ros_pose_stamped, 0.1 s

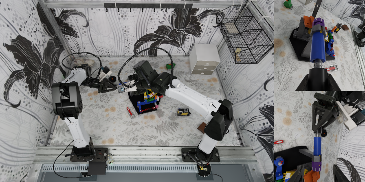R 311 80 250, 42 58 -70, 75 22 63, 49. L 359 186 146, 2 -90 -44, -88 -23 42, 27. Camera -125 39 903, 52 1 -86, 0 -100 -1
right_pose: {position: {x: 0.3110, y: 0.0800, z: 0.2504}, orientation: {x: 0.490, y: 0.780, z: 0.387, w: 0.025}}
right_gripper: {position: 0.0494}
left_pose: {position: {x: 0.3593, y: 0.1864, z: 0.1456}, orientation: {x: 0.733, y: -0.429, z: 0.277, w: 0.450}}
left_gripper: {position: 0.0273}

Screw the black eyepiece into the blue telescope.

right_pose: {position: {x: 0.3110, y: 0.0800, z: 0.2506}, orientation: {x: 0.490, y: 0.780, z: 0.388, w: 0.026}}
right_gripper: {position: 0.0505}
left_pose: {position: {x: 0.3643, y: 0.1831, z: 0.1453}, orientation: {x: 0.727, y: -0.436, z: 0.280, w: 0.451}}
left_gripper: {position: 0.0000}
